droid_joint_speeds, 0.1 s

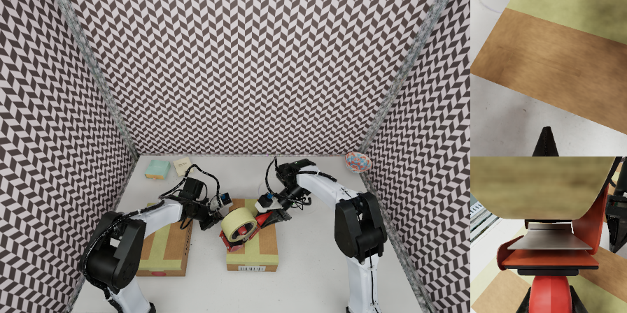R joints 22 121 100 -83 -56 -108, 286 -38 151, -44 71 -54, 85 52 -1, 27. L joints -18 100 58 -19 29 45, 347 106 66, 23 -60 -77, -94 -35 -1, 0. Camera -91 28 856, 70 3 -72, 2 -100 -1

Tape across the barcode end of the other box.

[-0.01, 0.08, -0.14, 0.12, -0.01, -0.03, 1.00, 0.00, 0.00, 0.00, 0.00, 0.00, 0.00, 0.99]
